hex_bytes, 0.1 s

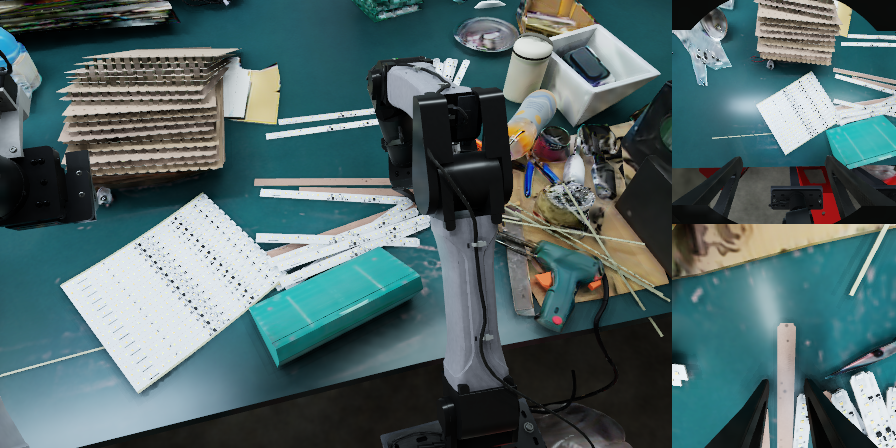R 143 703 589, 30 95 -3, -3 -2 -100, 37. L -307 407 320, -11 87 47, 98 1 21, 92. Camera 717, -1 81 59, 100 1 0

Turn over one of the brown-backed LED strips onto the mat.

7FE80180B800800800DFB800800800800800800000
